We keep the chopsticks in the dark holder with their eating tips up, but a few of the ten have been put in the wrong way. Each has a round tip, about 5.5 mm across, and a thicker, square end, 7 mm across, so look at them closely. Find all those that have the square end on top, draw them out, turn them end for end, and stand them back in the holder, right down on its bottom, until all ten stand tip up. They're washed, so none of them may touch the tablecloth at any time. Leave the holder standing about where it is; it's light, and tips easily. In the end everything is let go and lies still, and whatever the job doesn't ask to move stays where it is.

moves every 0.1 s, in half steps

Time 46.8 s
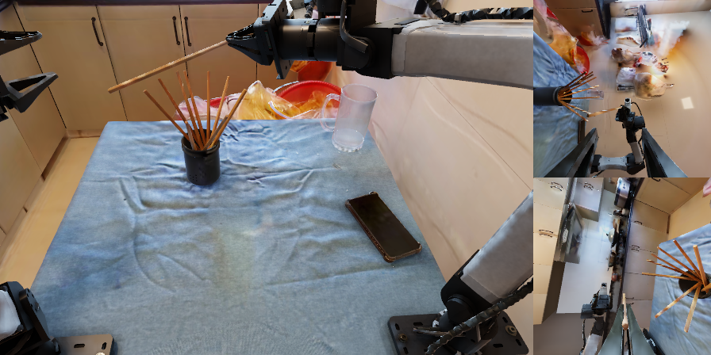C543 R484549389411520541530593520005 L424550367563500578501400499055

R493514490523496445497 L502520499492504496500
R493522493521498442497 L503518501492504496500
R493526493521498442497 L503518501491504494500
R495524493523498441497 L501518502491504494500
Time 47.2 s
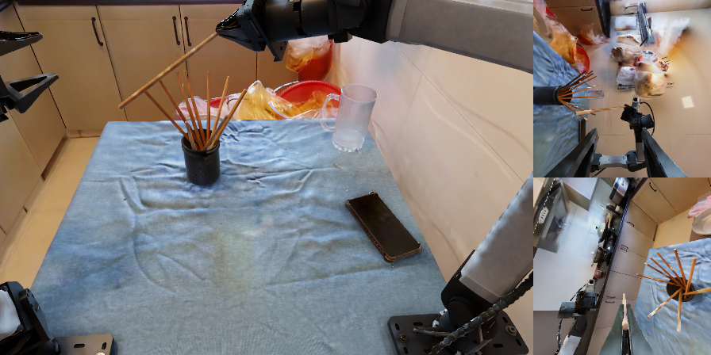C543 R481546387416533543549580534005 L424550367564500577501400499055

R498522494523498441497 L501518502493502493500
R499522496523500441497 L501518502493502493500
R501524497521500442497 L501518502493502493500
R502528496521500442497 L498520501491502494500
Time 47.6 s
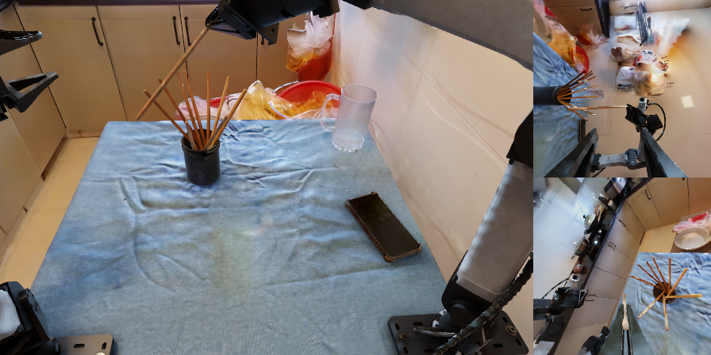C543 R477544387424545547565561546005 L425550367564499577501400498055

R506530498521500442497 L498522501491502494500
R506534498523500441497 L498522501491502494500
R507534500523500441497 L501522502491502494500
R507536503523500441497 L501522502491502494500
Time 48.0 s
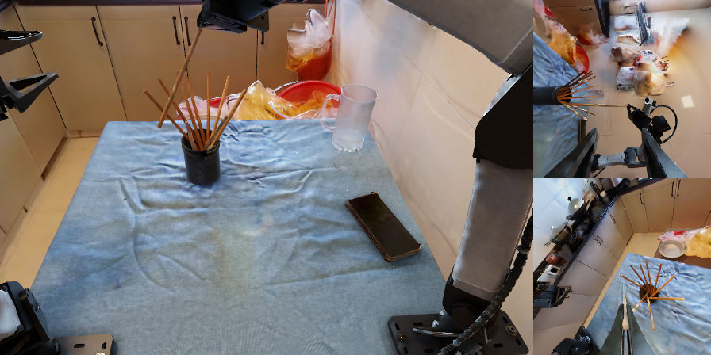C543 R474544386435555553575537554005 L425550367564499577501400498055

R508538504524502443497 L501522502491502494500
R508542504522502444497 L501522502491502494500
R508544504520502448497 L500522500491502494500
R512538507513502459497 L500520500491502494500
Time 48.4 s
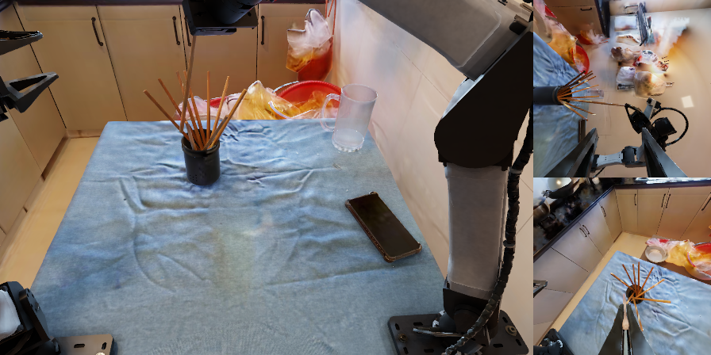C543 R471547386447561559580512559005 L425550367564499577501400499055

R513536505509502467497 L500520500491502494500
R513530505508502473497 L501520502491502494500
R505526504509502477497 L501518502492502496500
R498524501505502482497 L501518502494502495500
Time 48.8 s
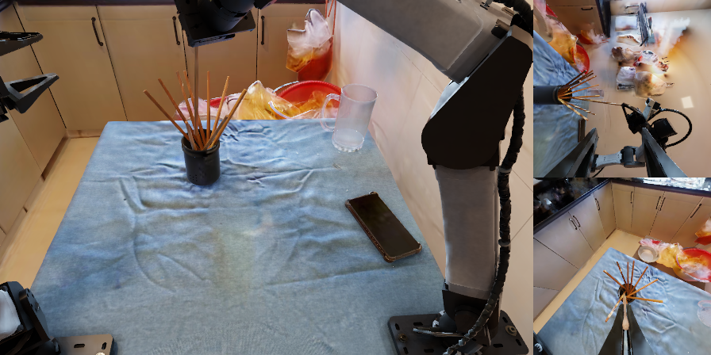C543 R471550387454563562580500559005 L425550367564500577500400499055

R497526499503500486497 L500518500494502495500
R500520500500502490497 L498516501494502495500
R506516501499502491497 L498518501494502495500
R507516500497502492497 L501518502494502495500
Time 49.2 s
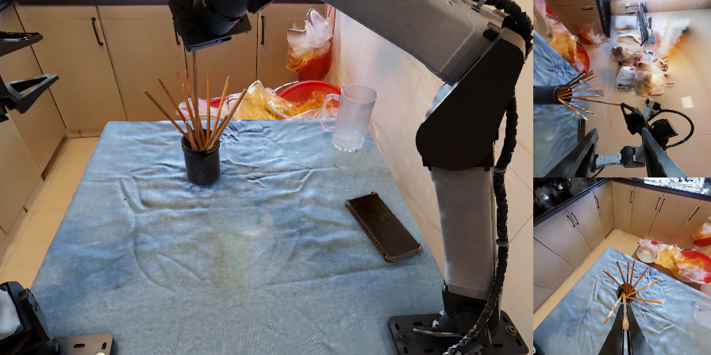C543 R471551387455563563580497560005 L425551367564500577501400499055

R507516500498502494497 L503516501494502495500
R507516500497502495497 L501516502494502495500
R507516500497504495497 L500516500494502495500
R507516500497504495497 L500516500494502495500
R507516500497504495497 L500516500494502495500
R507516500497502495497 L501516502494502495500
R507516500497502495497 L501516502494502495500
R506516498497502495497 L501514502494502495500
